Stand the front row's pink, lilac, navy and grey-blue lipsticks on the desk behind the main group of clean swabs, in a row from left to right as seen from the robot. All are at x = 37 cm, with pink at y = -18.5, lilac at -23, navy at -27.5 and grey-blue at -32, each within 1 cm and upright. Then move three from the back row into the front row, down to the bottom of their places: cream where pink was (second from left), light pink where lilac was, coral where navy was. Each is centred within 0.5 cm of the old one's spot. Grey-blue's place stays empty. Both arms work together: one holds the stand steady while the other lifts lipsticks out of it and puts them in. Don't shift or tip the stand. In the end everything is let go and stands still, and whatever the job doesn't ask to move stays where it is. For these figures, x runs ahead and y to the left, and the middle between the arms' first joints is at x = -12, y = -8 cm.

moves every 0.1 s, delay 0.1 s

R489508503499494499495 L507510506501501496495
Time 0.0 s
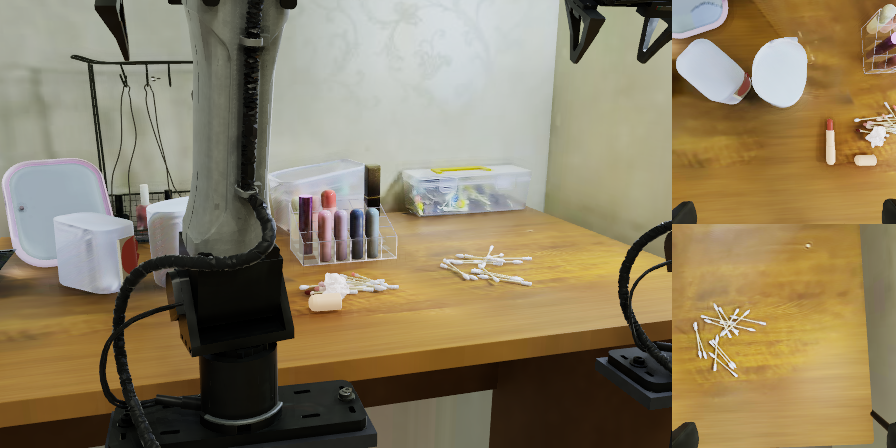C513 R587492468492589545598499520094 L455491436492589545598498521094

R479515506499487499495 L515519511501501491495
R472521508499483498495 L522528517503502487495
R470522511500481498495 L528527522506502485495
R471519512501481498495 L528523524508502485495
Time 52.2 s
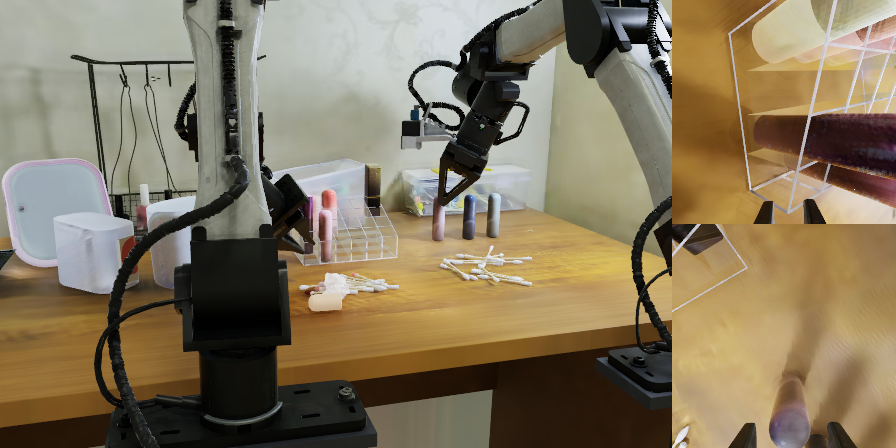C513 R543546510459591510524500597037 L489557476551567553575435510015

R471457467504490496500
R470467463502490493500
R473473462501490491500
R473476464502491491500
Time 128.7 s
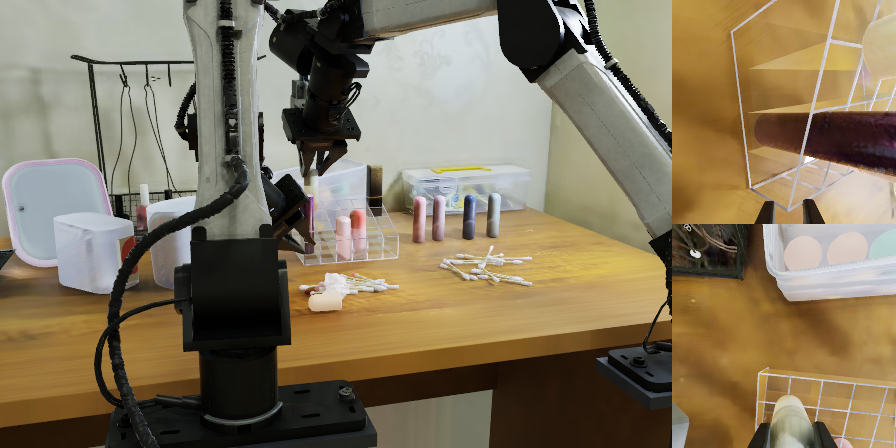C513 R491533495482585550593498536021 L489557475552567553575435510014

R501462497506468502500
R501470493504467503500
R500478490503466502500
R500482488502466502500
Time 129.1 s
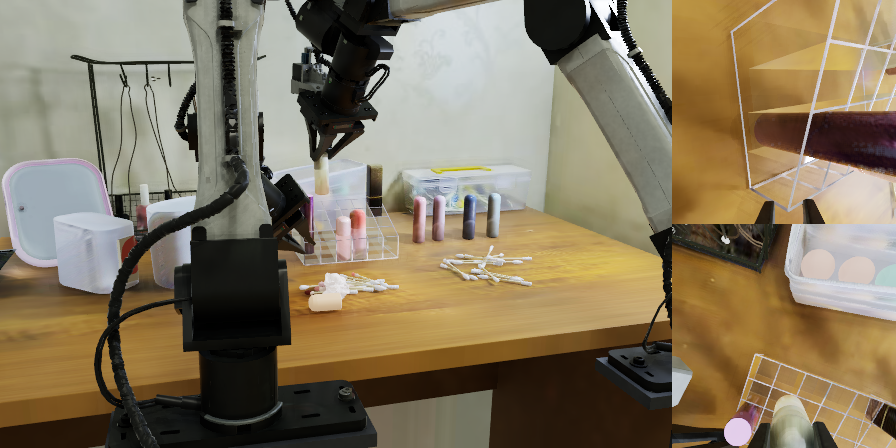C513 R494527494472585545581496559021 L489557475552567553575435510014

R499482487502466503500
R498481485502466503500
R499481484502465503500
R500483480501465503500
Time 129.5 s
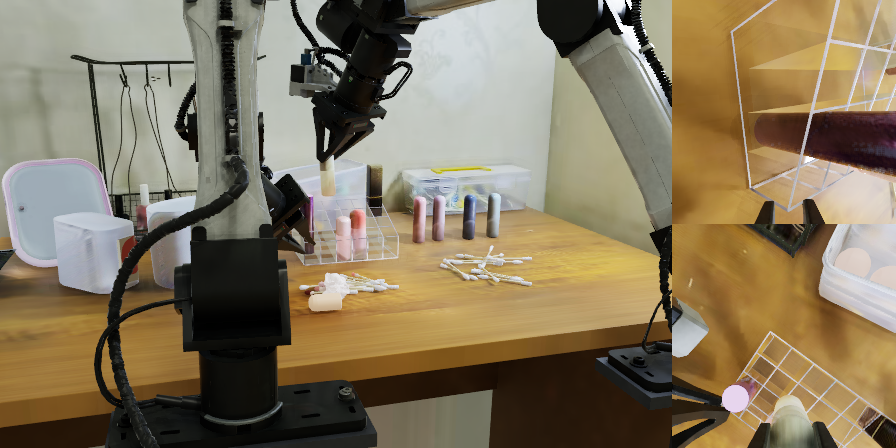C513 R496527492461586534561496579021 L489557475552567553575435510014

R502486475500465502500
R502487473500465503500
R502488471499465503500
R502490470499465503500
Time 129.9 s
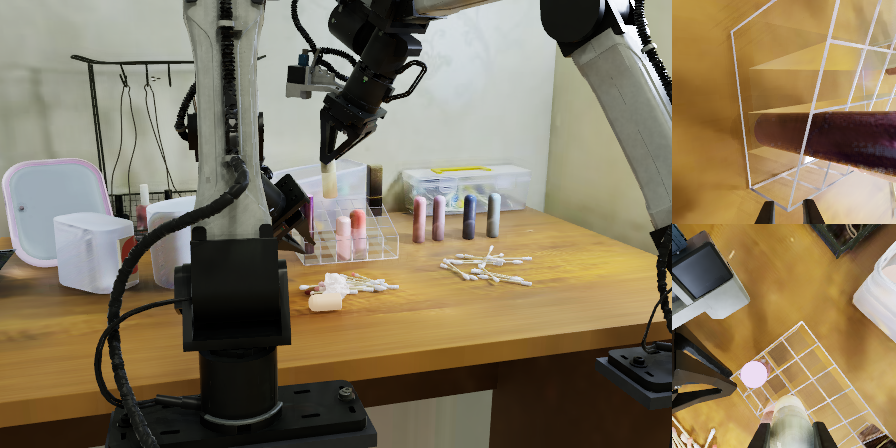C513 R496528488454586521536496593021 L489557475552567553575435510014

R502491469499466503500
R500493472498466503500
R499496475498467503500
R497504480498469503500
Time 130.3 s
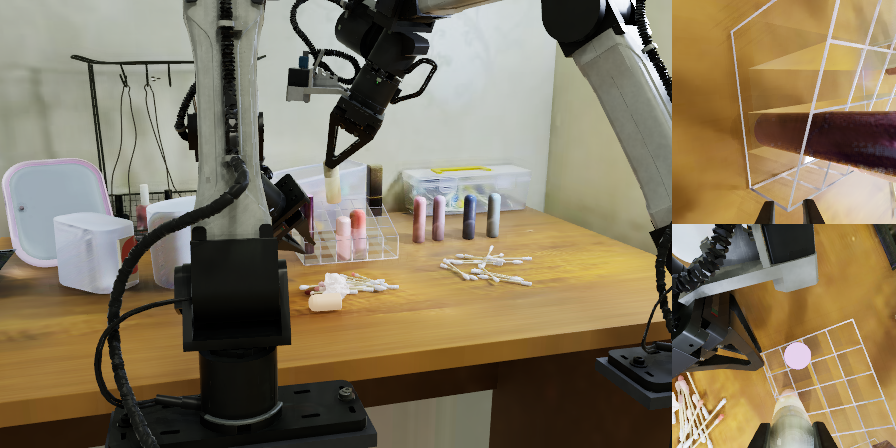C513 R497527482450586507508496600021 L489557475552567553575435510014

R497519484496473502500
R498529485494477500500
R498526489494483500500
R497517492495487502500
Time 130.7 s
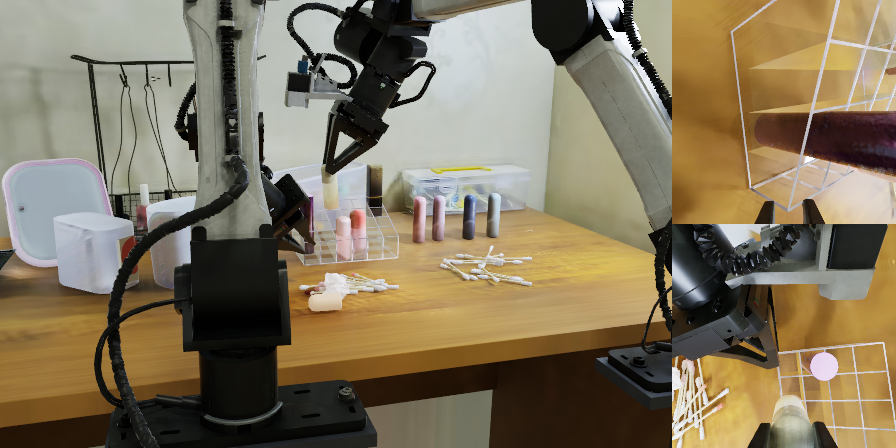C513 R497531479450587497485496599021 L489557475552567553575435510014

R497510494496490503500
R497507495496492503500
R497508497496494503500
R496511497495495503500
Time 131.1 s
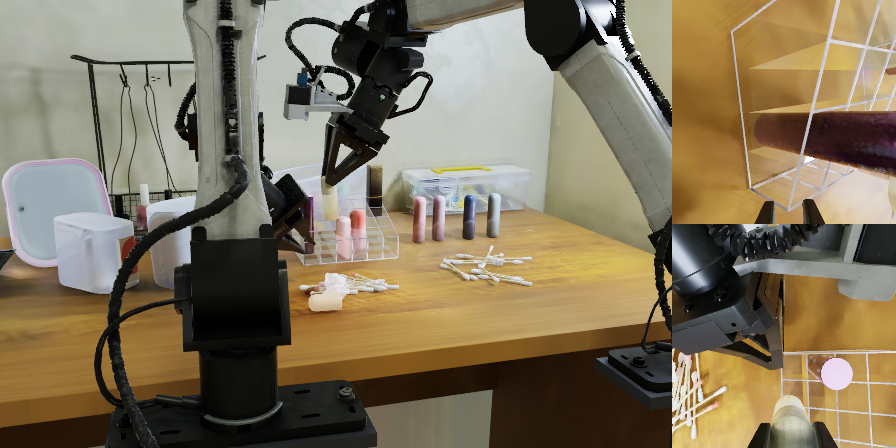C513 R496534479451587494479495598021 L489557475552567553575435510014

R496512498495496503500
R497513497495497502500
R497513498495497502500
R498513498495497502500
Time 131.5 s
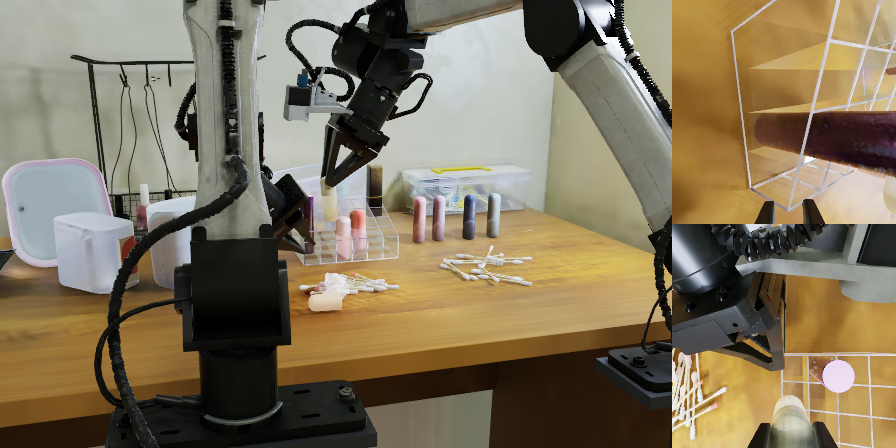C513 R496534479450586493478495597021 L489557475552567553575435510014

R497513498495497502500
R497513498495497502500
R498512498495497502500
R498508498496497502500
R498501497498498502500
R497497497
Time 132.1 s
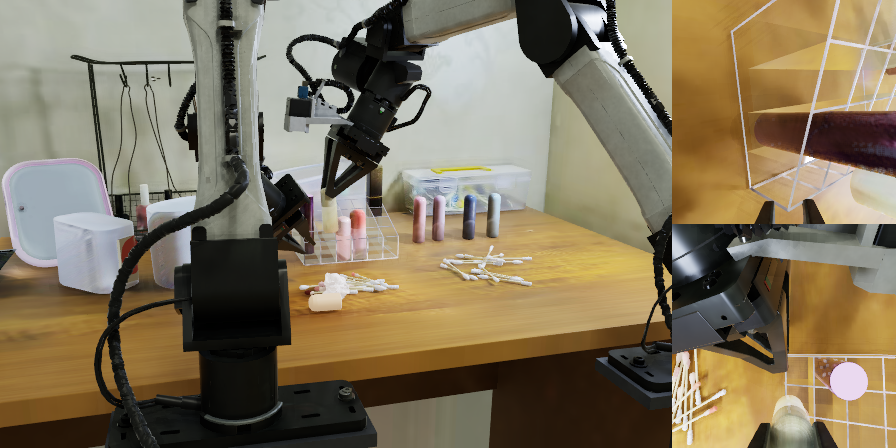C513 R496538479450586489476499597021 L489557475552567553575435510014

R498497498
R499497499
R499498499
R499498499
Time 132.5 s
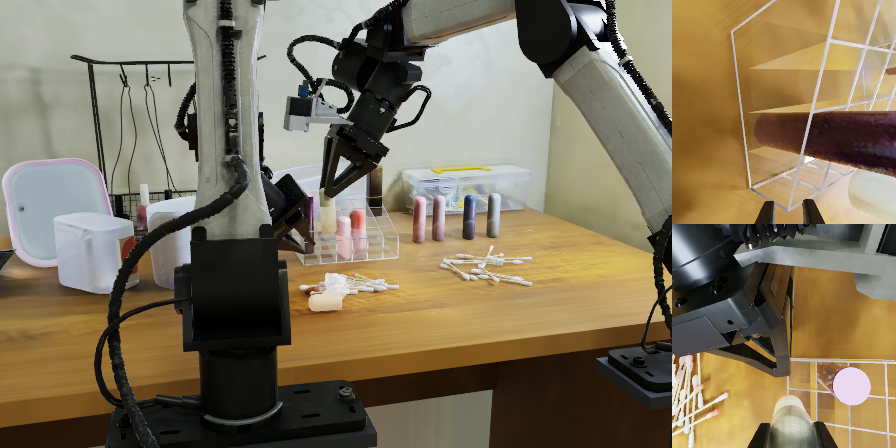C513 R496538478449585487475499597021 L489557475552567553575435510014

R499498499
R500498500
R500498500
R499498500
R499498500
R500498500
R500498500
hold
R500499501
R499501503
R499503503501500500500
R499505503501500500500
R500509502
R500511502
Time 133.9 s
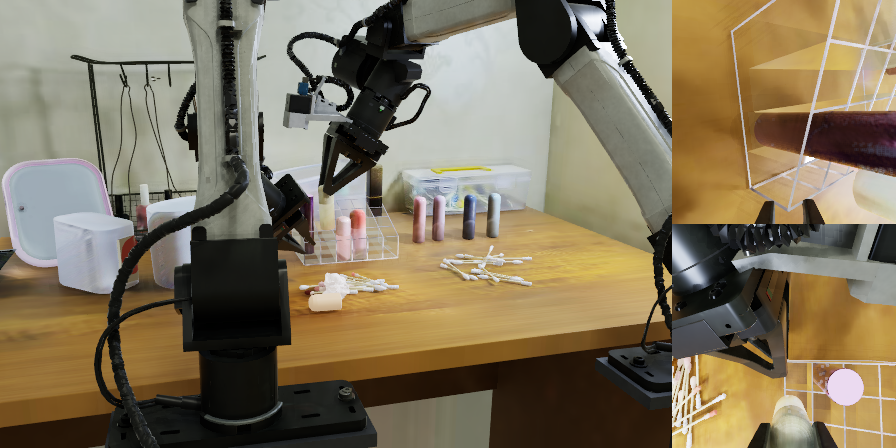C513 R496537479448585488475498597021 L489557475552567553575435510014

R500513502
R500514501
R501514499
R501514499
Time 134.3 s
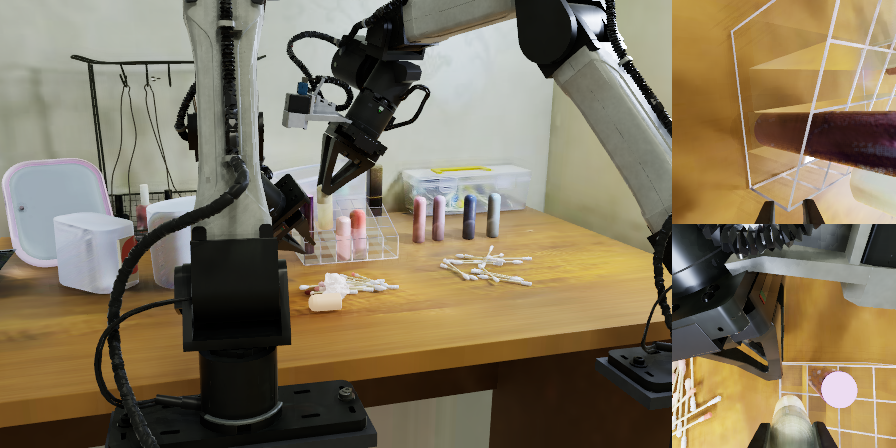C513 R495537480448584489475497597021 L489557475552567553575435510014

R502513499
R502512499
R502512499
R501510499
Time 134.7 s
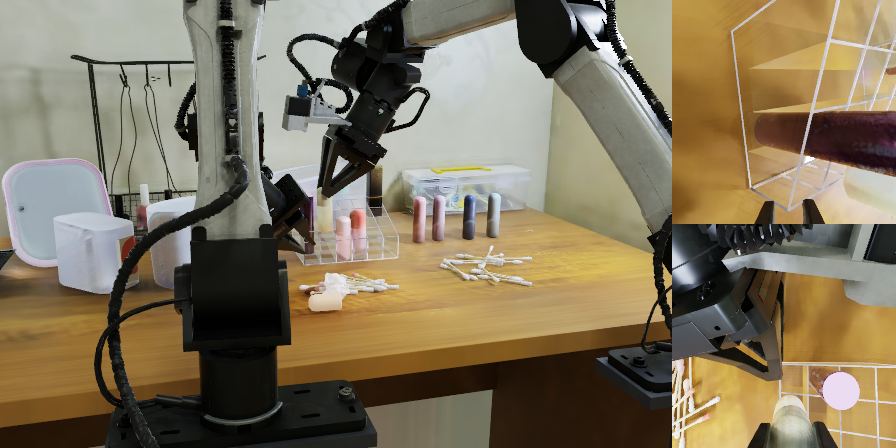C513 R495538479448585489475497597021 L489557475552567553575435510014

R501507500
R500505501
R501504500
R501503501
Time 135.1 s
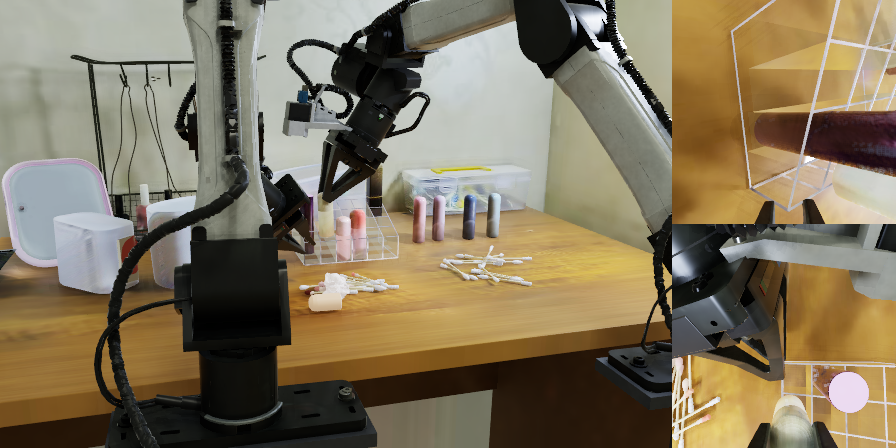C513 R495540479448585489475498597021 L489557475551567553575435510014

R501503500
R500502500
hold
hold
hold
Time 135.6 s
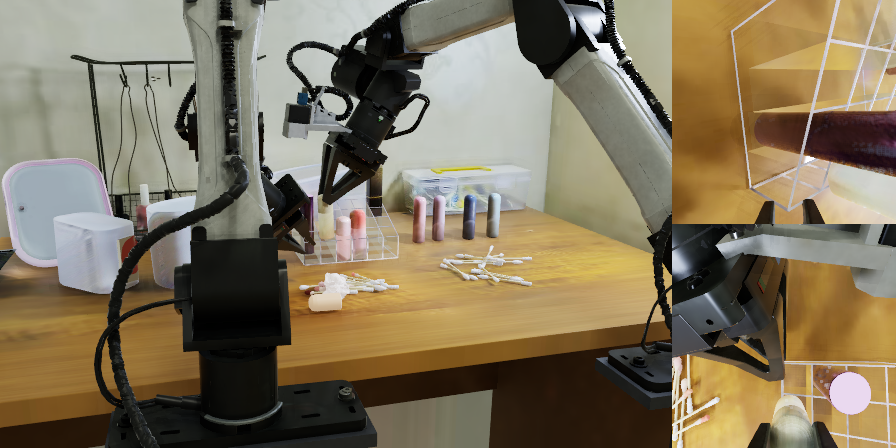C513 R495541479449585488475498597021 L489557475552567553575435510014

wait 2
R499499503502500501500
R497499505503500501500
R497499505
R496499504
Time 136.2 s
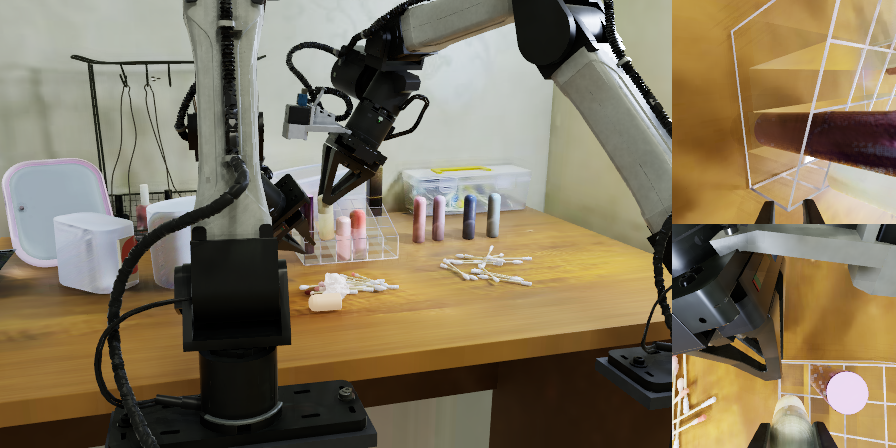C513 R495541480449585489475497597021 L489557475552567553575435510014

R496498505502500502500
R497499504
R497499504
R497500503
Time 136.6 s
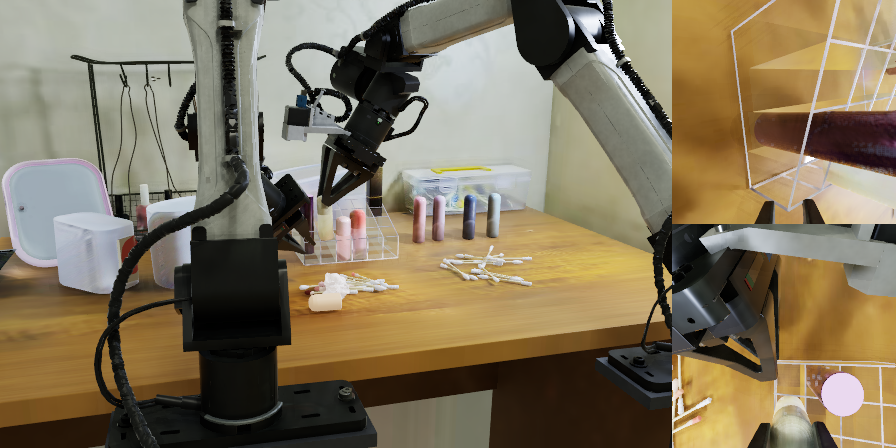C513 R495541480449585490475496597021 L489557475551567553575435510014

R497502503
R497503502500500501500
R497504502
R497504501
R497502501
R497501501
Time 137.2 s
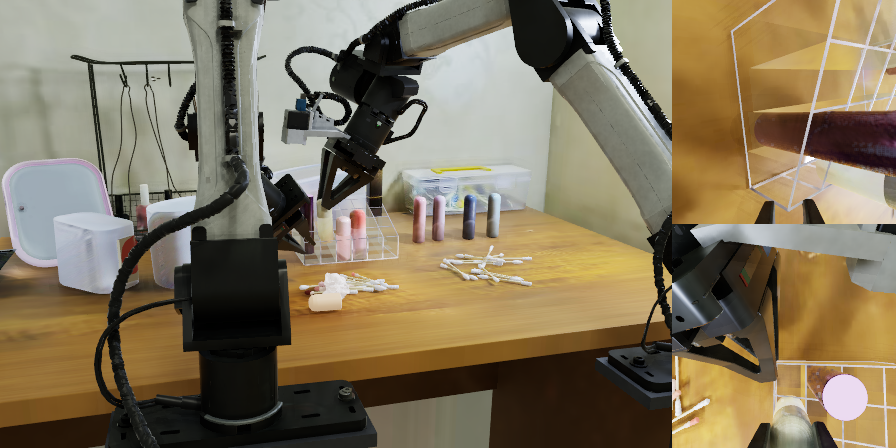C513 R495542481449585489475497597021 L489557475551567553575435510014

R498501501
R498500502
R498500502
R498499501
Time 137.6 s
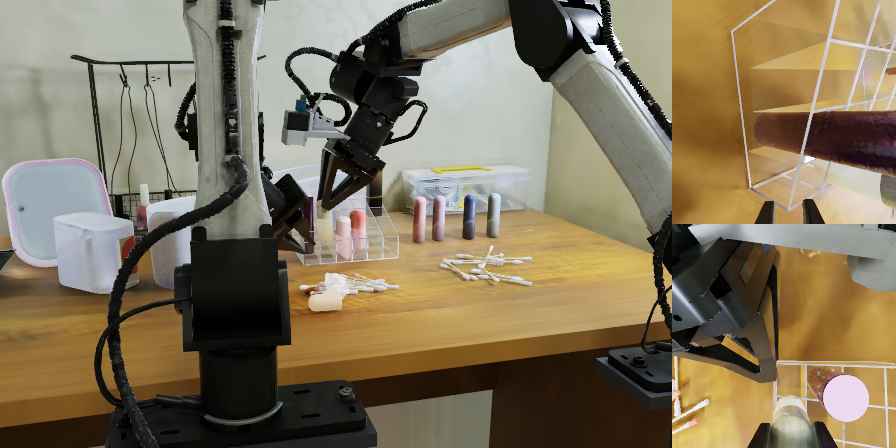C513 R495543481449585489475497597021 L489557475551567553575435510014

R498499501
R498499501
R498498501
R498498501
R498497501
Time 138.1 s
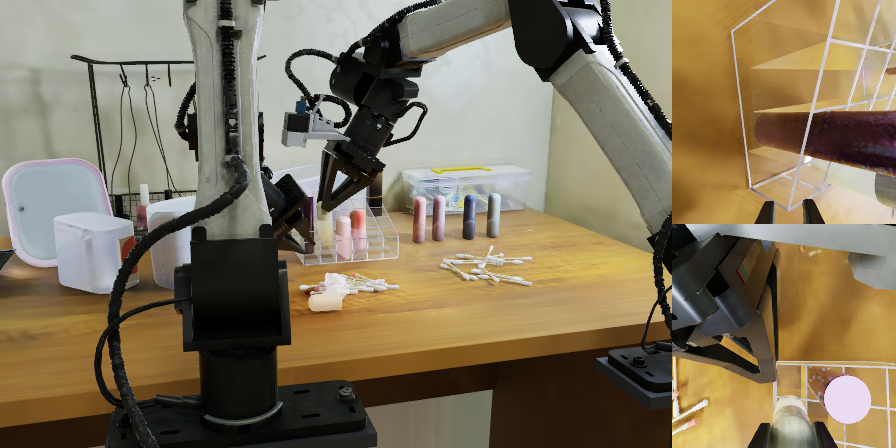C513 R495543481449585490475497597021 L489557475551567553575435510014

R498497501
R498497501
R498497501
R503500498503501503500
R507503495505502505500
R507499496506502505500
R504485498505502505500
R503486498503502502500
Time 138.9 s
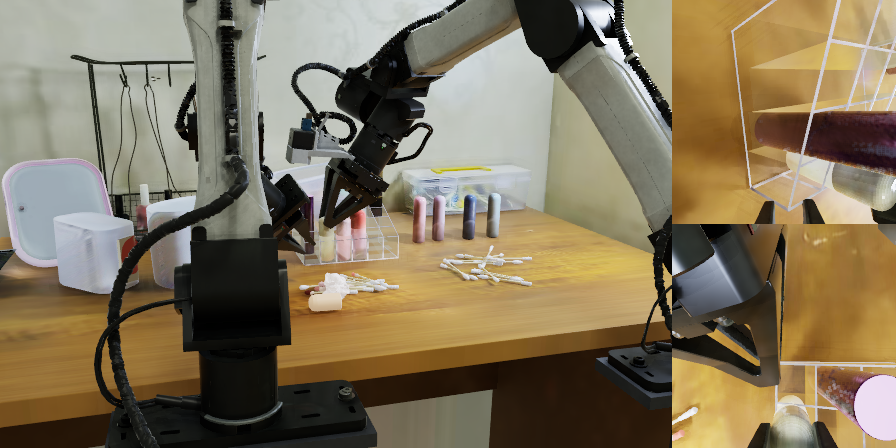C513 R496549480446584493475493597021 L489557475552567553575435510014

R504490497
R504491497
R504492498
R504494498
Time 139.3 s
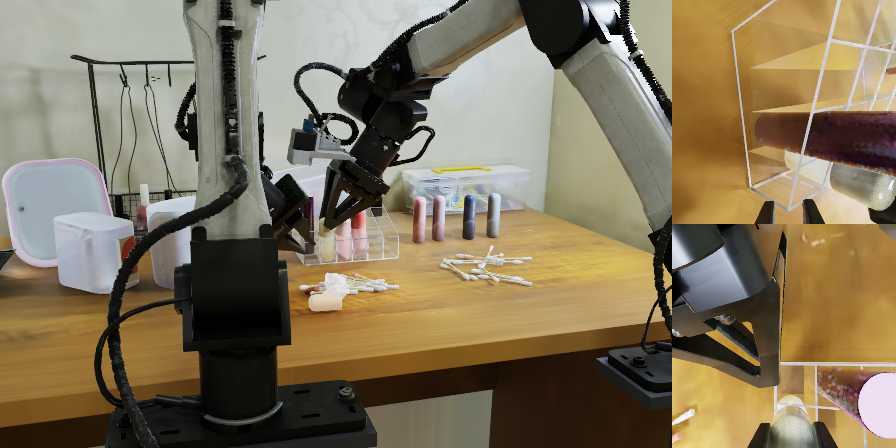C513 R496549480445583494476491597021 L489557475552567553575435510014

R503497498
R503498498
R502500498
R501502498
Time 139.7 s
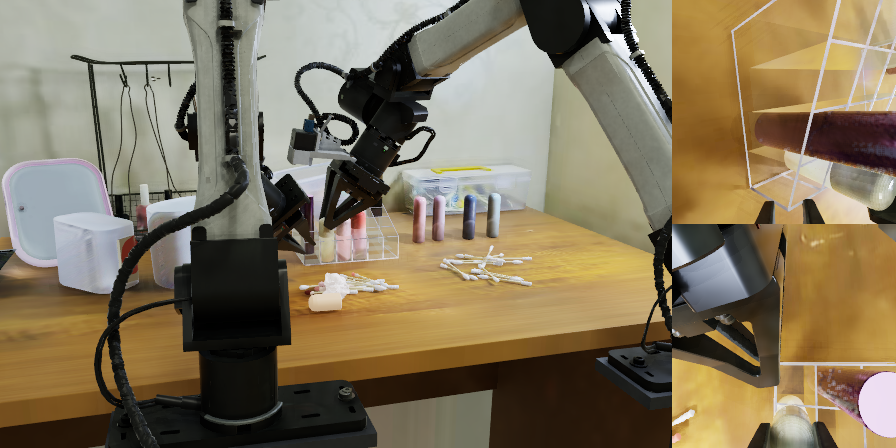C513 R496549480444583494476491597021 L489557475552567553575435510014

R501502499
R502502499
R503502500
R502502500
R502502499
R502502499
R503502500
R503502500
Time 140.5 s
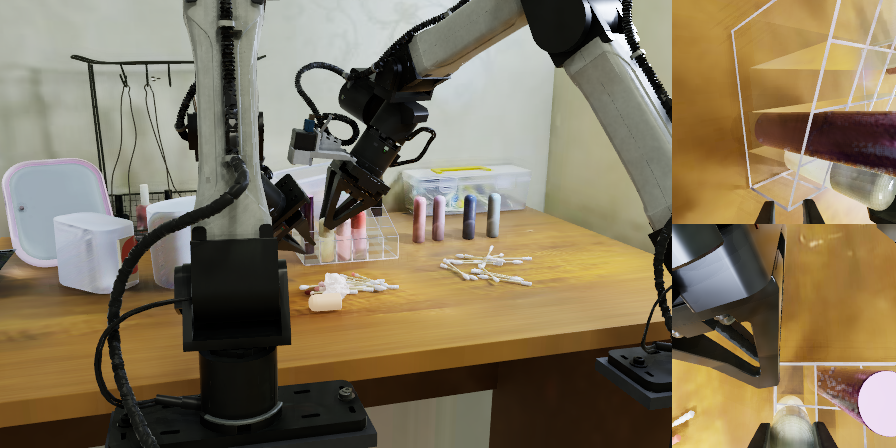C513 R496549480444583495477490597021 L489557475552567553575435510014

R503502500
R502502499
R502502499
R502502499
R503502500
R502502500498500498508
R501502500496500496500
R499501500495500495500
R498501500493500494500
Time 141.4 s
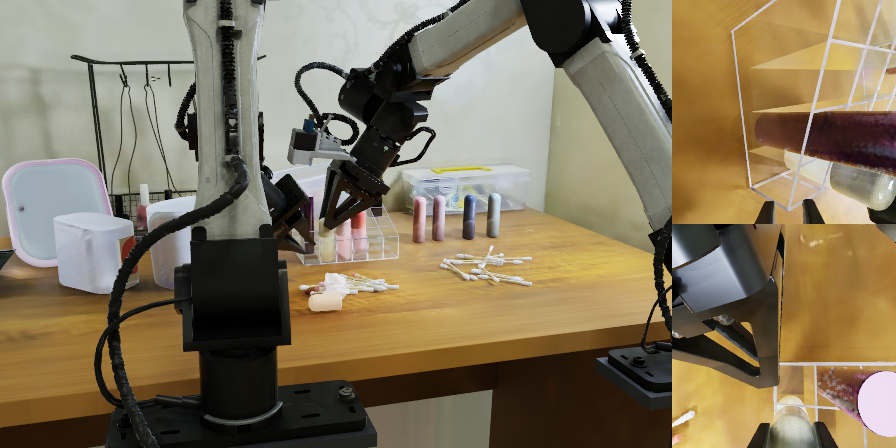C513 R496549480445583494477491597021 L489557475552567553575435510014

R500502500494501495514
R501503500496501496513
R503503498497501497507
R503503497497501497500
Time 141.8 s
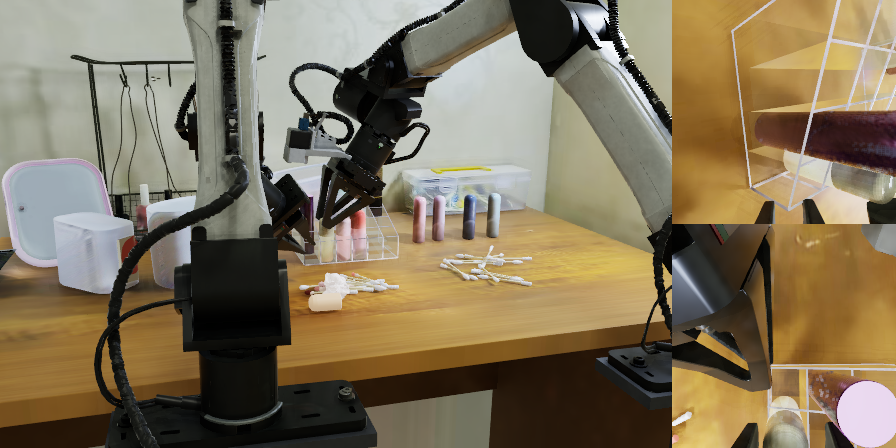C513 R495549481446584492477494597033 L489557475551567553575435510014

R503502497497501497500
R503502497497501497500
R504494497498500498500
R504486496499500500500
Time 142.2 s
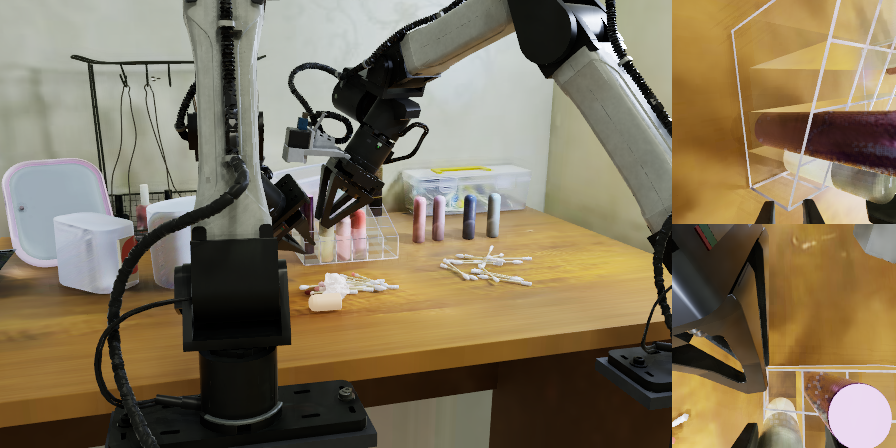C513 R494549481446584492477494597033 L489557475551567553575435510014

R505472498502500502500
R507460498504500505500
R506456498505500506500
R517452502505504503509
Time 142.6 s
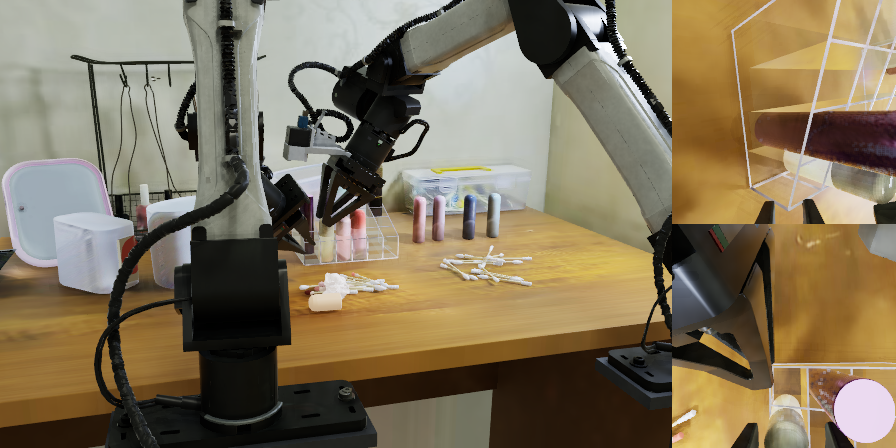C513 R495548481447584491477495597033 L489557475551567553575435510014

R530452506503508499509
R537459508501511497506
R545468512500513494500 L499496500500500500524
R549472512500514492500 L498492500500500500524
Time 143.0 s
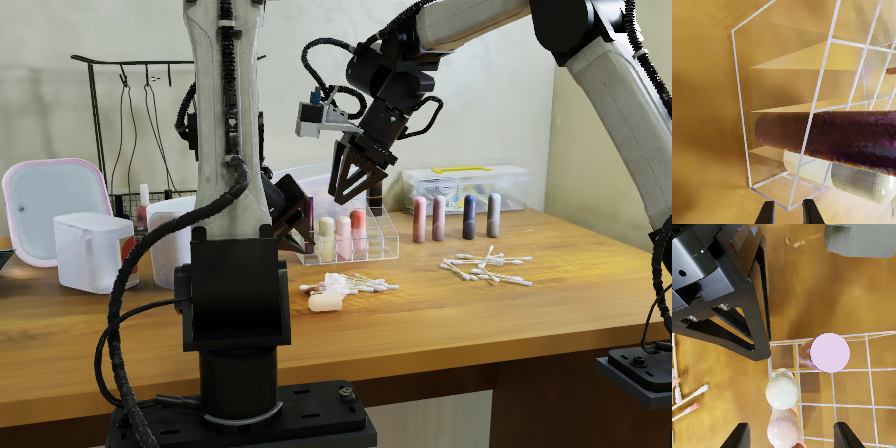C513 R501540483447585495483495598042 L489557475551568553575435510020

R552474511500515491500 L498487501500501499513
R539475507501511493500 L498484504
R540475508502511493500 L497478506504501499500
R542476509501512492500 L496474506506502500500
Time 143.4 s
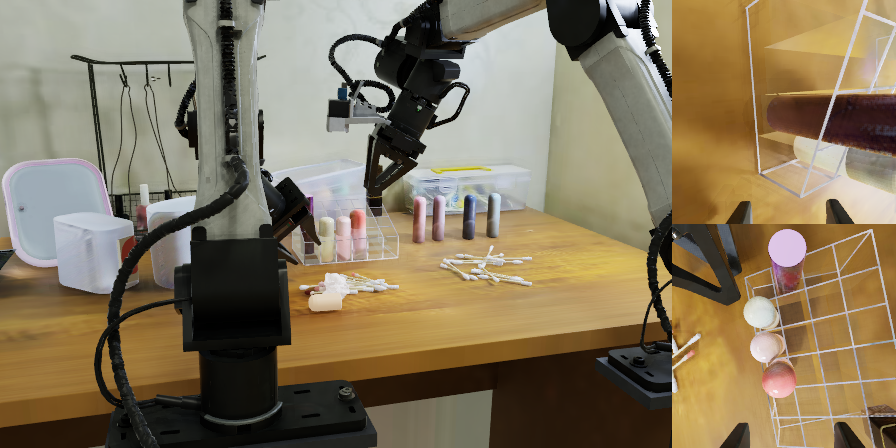C513 R513539487454589499496499600042 L489558473551571549575436514038

R548476513501514491500 L494470505506502500500
R551477519502514493500 L492465504507502500500
R550480522502512494500 L491462502507501499500
R544483518502509495500 L492464500507502499500
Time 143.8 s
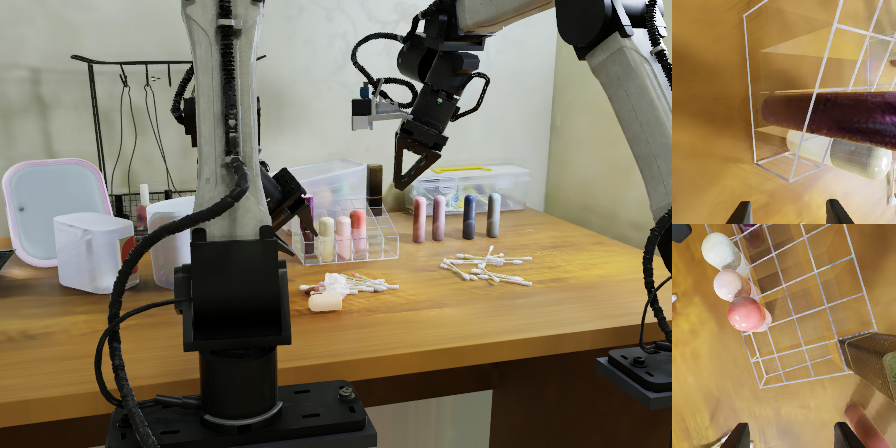C513 R525537493461592503508501600042 L488554473550571549576437515038

R540487520502508496500 L495460495506502499500
R539495521500507495500 L496456491506503498500
R536500520499506495500 L498455489506503498500
R535508521498506495500 L497452484506503498540
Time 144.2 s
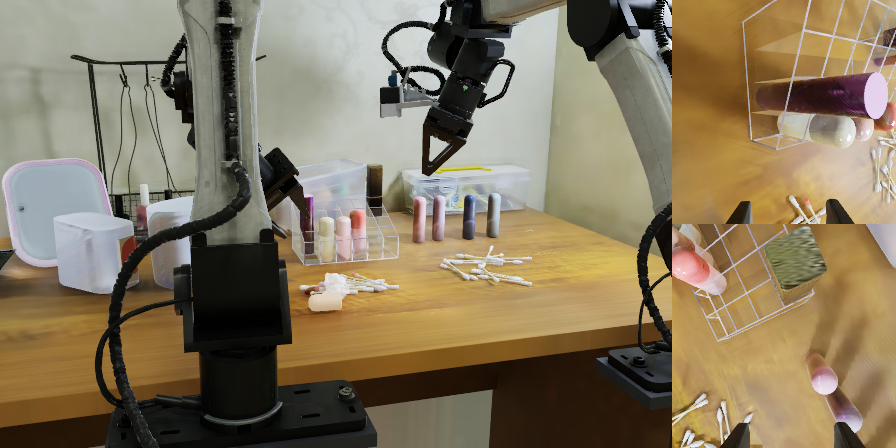C513 R536533501464593509519498598042 L485546470549571550576437515038

R535514518497505494500 L498452479505503498540
R530513515497504494500 L498456478505503497537
R521513510498502495500 L498459478505504497518
R512512504499500496500 L499464480504504497509
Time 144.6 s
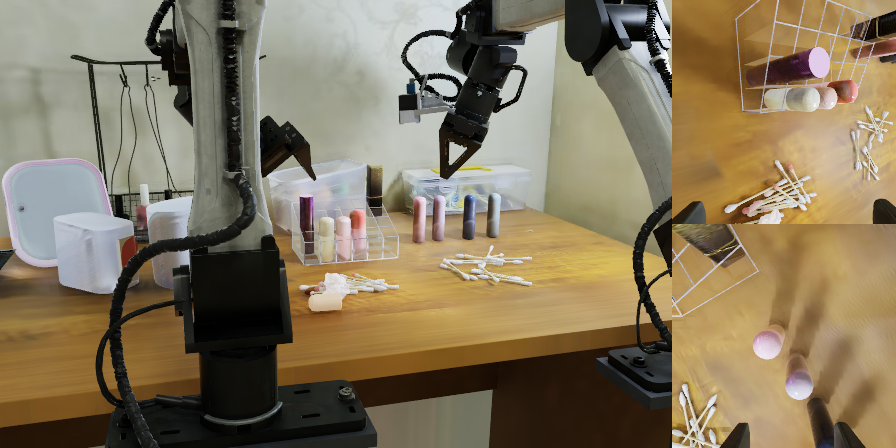C513 R544537509467594511527498596042 L483536463548571551577438515089

R506512500499499497500 L500468481504504497500
R504511500 L501471484505504497500
R504513500 L501473488505504497500
R504512499 L501475491505504497500
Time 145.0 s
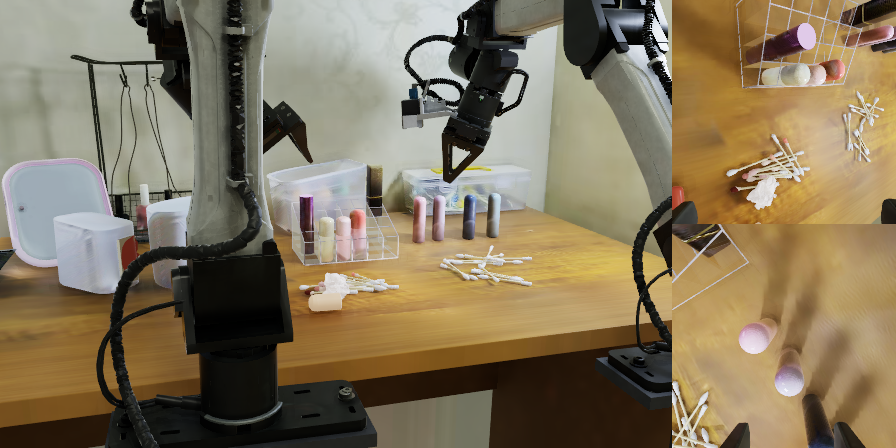C513 R545538510468594510527499596042 L481530456548572550577438515093

R504511499 L502476494506504497500
R504509500 L502477495506503497500
R504509500 L502476496507503497500
R504509499 L502476497507503497500
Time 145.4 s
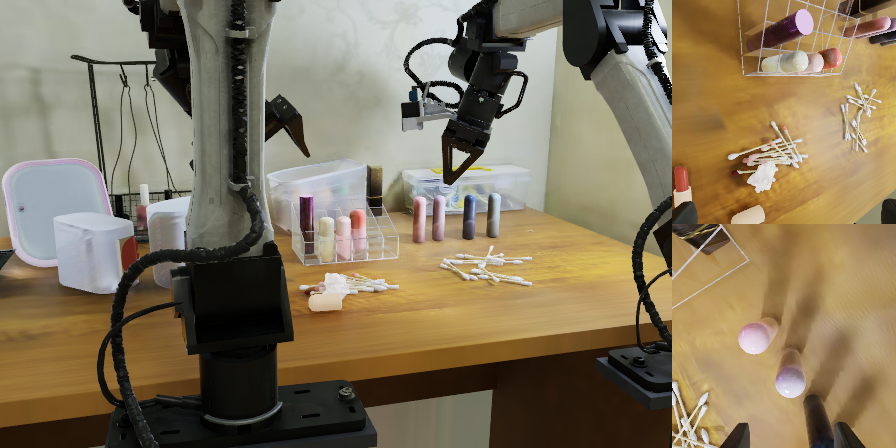C513 R545539509468594509527500596042 L481528453549572549577438515093

R504508500 L501476497507503497500
R504506500 L502478499507503497500
R502503501 L503479501507503497500
R502502501 L503481503507503497500
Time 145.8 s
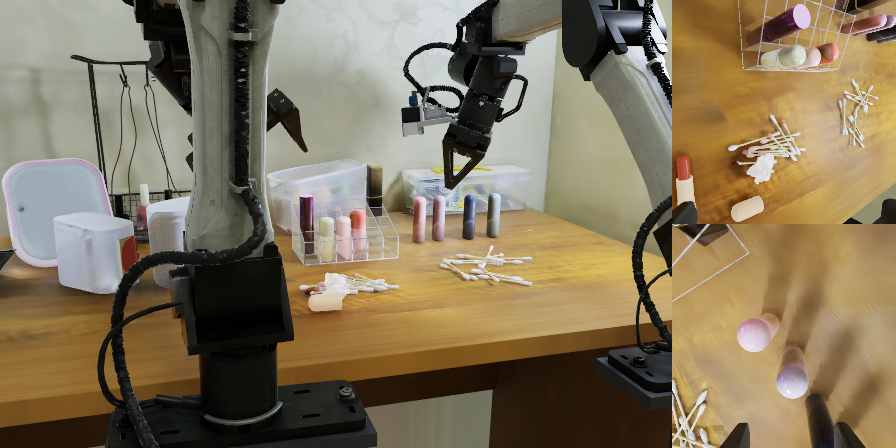C513 R546541509470595509527500596042 L480526451549572549576437515093

L503482504507503498500
L503482504508502498500
L503482505508502498500
L502484504507502498500
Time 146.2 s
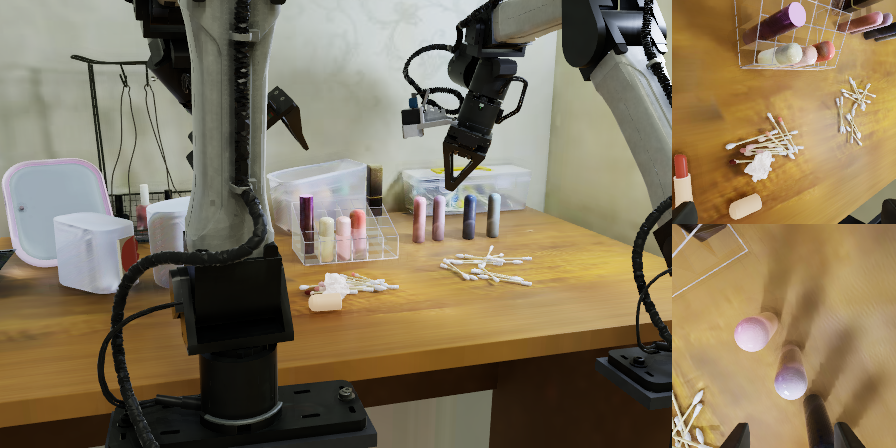C513 R546541509470595509526499597042 L481525451550571549576437514093

L501489504505502499500
L500495503503501499500
L501499502
hold
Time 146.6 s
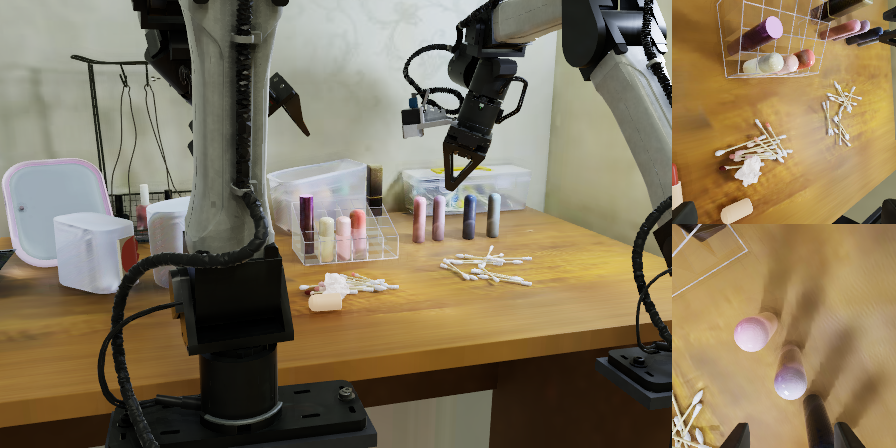C513 R546541509470595509526499597042 L481522452552568552575435510093

hold
hold
hold
hold
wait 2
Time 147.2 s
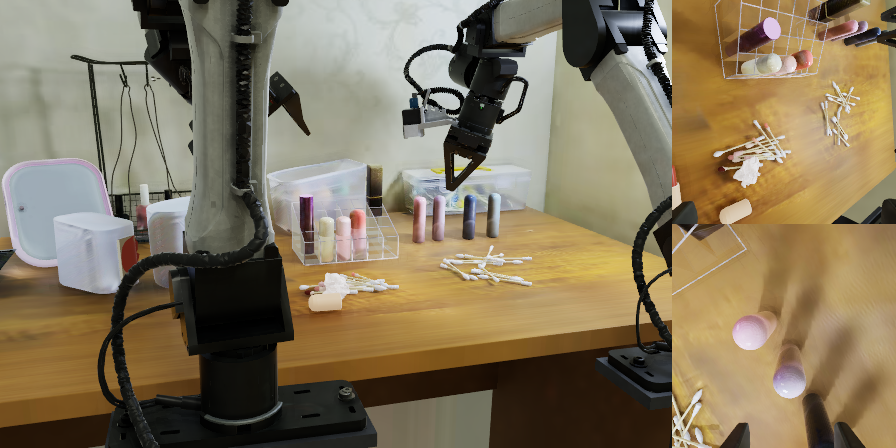C513 R546541509470595509526499597042 L481521452552567552575435509093

hold
hold
L500502499
L500502499
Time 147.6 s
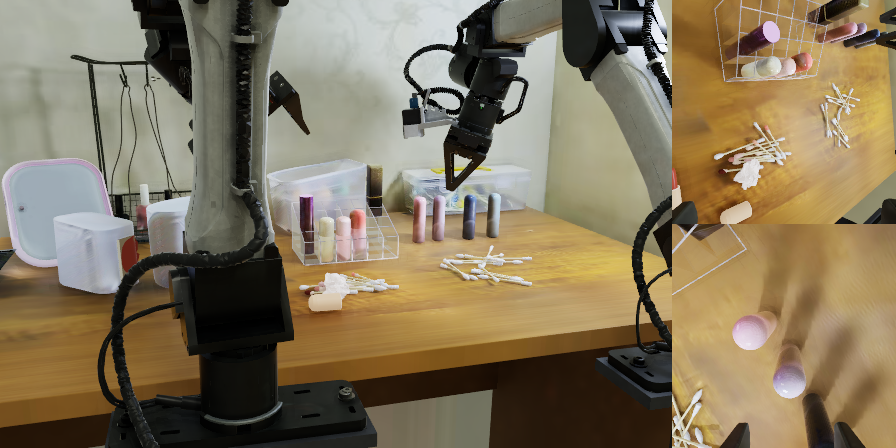C513 R546542509470595509526499597042 L481521453552567553575435509093

R494507501 L500502499
R490513502 L500502499
R490514502 L500502499
R489515503500500500495 L500502499
R489517503500500500495 L500502499
R489514502 L500502499
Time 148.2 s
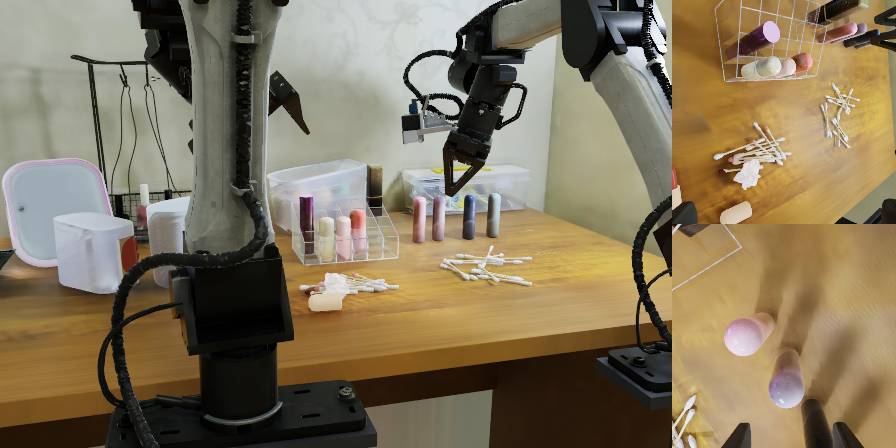C513 R546544510470595509526499596040 L481521453552567553575435509093

R489515501 L500502499
R488514501 L500502499
R488513501
R489510500
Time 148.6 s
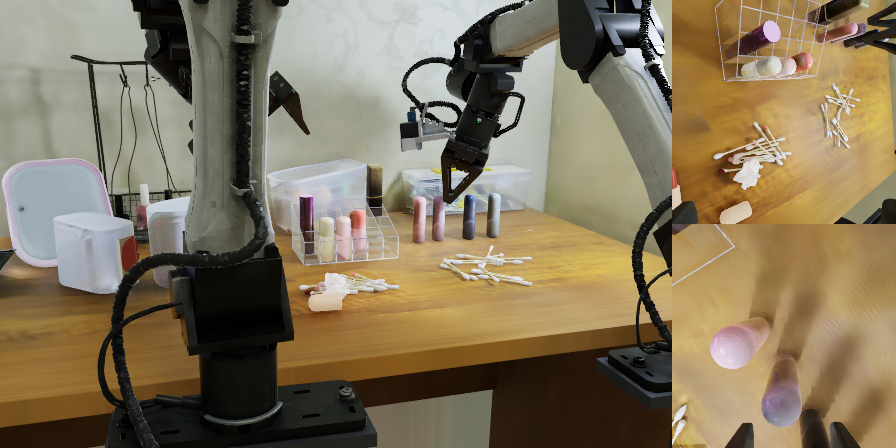C513 R545547511470595509526499596038 L481521452552567553575435509093

R490508499
R491506499500500500495
R492505499499500500495
R492504499499500500494
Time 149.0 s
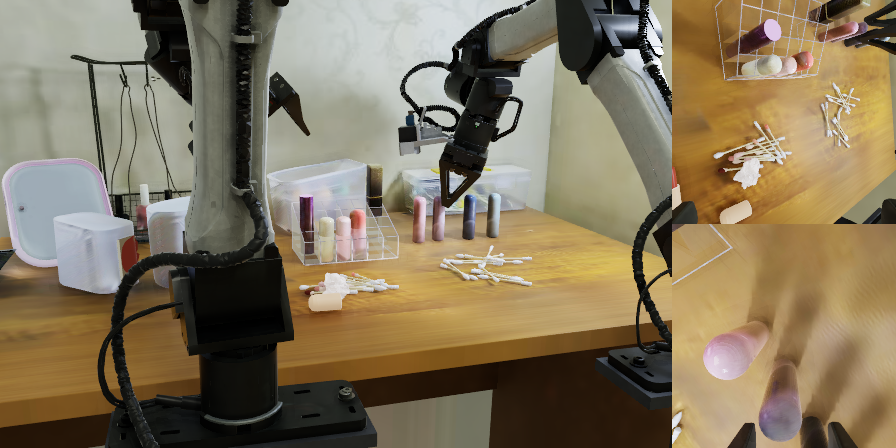C513 R545549511470595509526499596035 L481522452552567553575435509093

R492503499500500500494
R495501500500500500494
R498499502501501500494
R500499502501501500494
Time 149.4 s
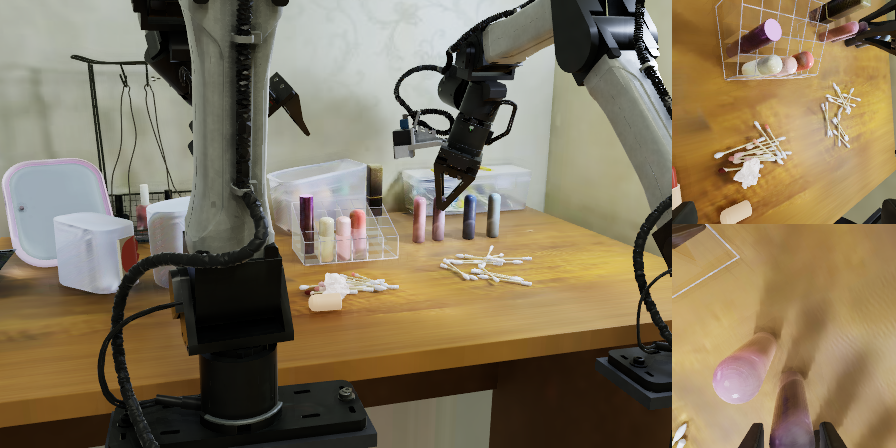C513 R542550510470595508526500597027 L481522452552567552575435509093

R501499502501501500494
R501499501500500500494
R501499500500500500494
R501499500500500500494
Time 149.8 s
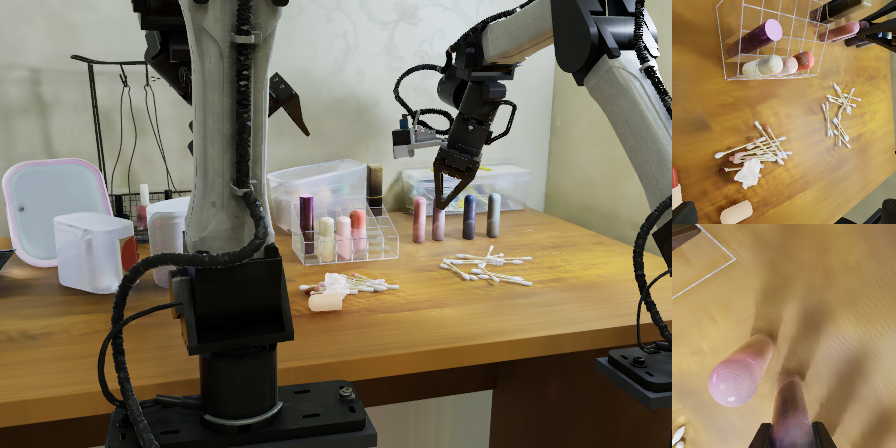C513 R542550510470595509527499596020 L481522452552567552575435510093

R501499500500500500495
R501499500500500500495
R501497500500500500507
R501494499
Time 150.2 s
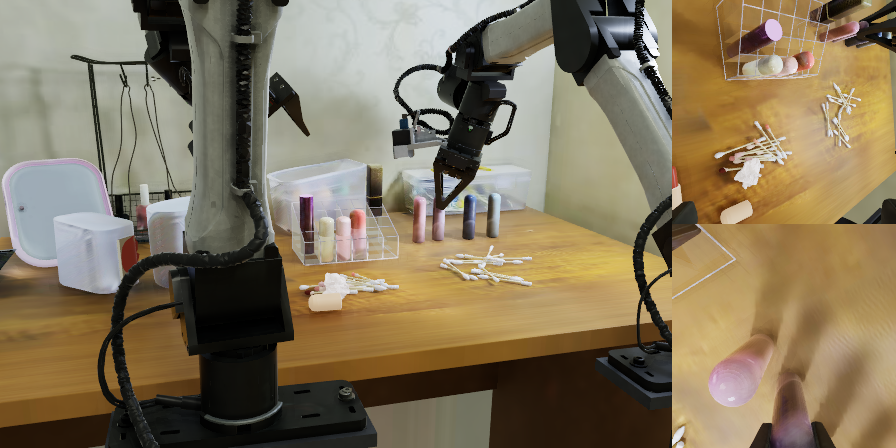C513 R542550510470595509527499596019 L481522452552567552575435510093

R501491499501500500500
R501488499
R501488500
R501488500
R501488500
R501488500
R501488500
R501488500
R501489500
R501490499
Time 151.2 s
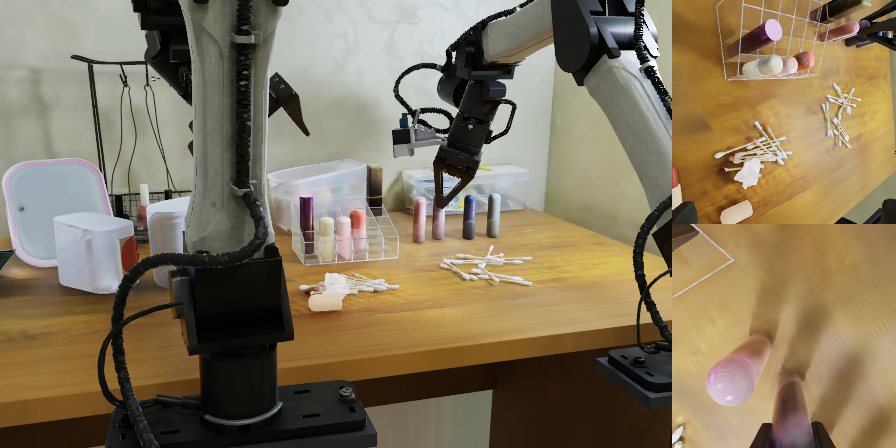C513 R542549511470595510527498596019 L481522452552567552575435510093

R501492498
R500493498
R500493499
R500493500
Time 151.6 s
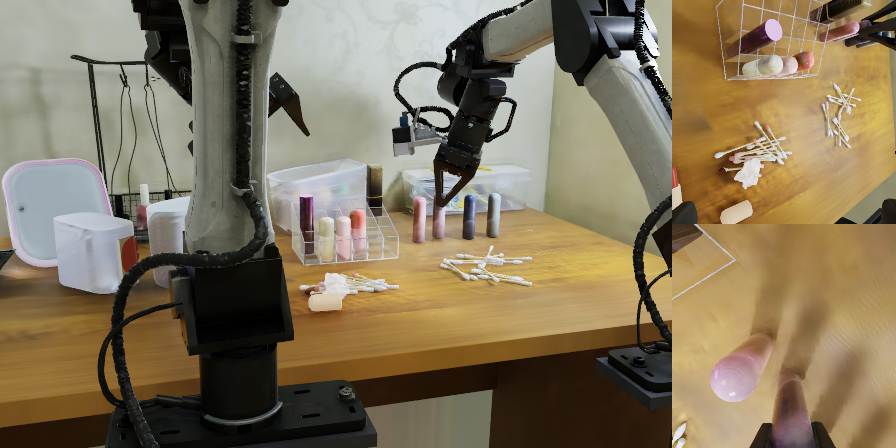C513 R542549511470595509527499596019 L481522452552567552575435510093

R500493501
R500494501
R499496500
R499498500
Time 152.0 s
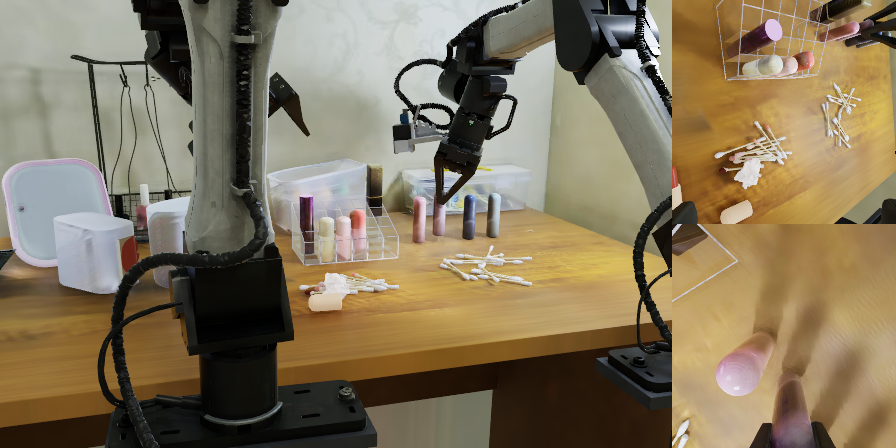C513 R542547510470595510527498596019 L481522452552567552575435510093

hold
hold
R500502500
R500502500
R500502500
R500502500
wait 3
R503503500
R506504500
R506504500
R505506499499499500500
